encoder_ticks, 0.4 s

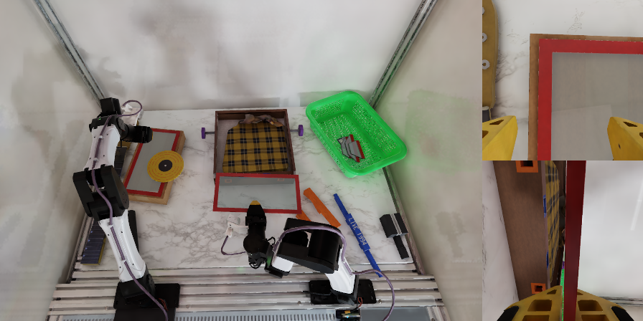R joints 70 117 29 79 68 -81, 269 -40 93, 100 1 -6, 6 1 100, 2. L joints 14 131 117 -48 14 18, 555 391 119, 51 -13 -85, -15 -99 5, 60. Camera -104 1 986, 52 0 -85, -2 -100 -1
2845,3381,2380,2941,2821,1122,2,2207,3533,3380,1507,2204,2251,60

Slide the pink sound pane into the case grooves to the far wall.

2817,3430,2359,3024,2743,1098,0,2207,3533,3380,1507,2204,2251,60
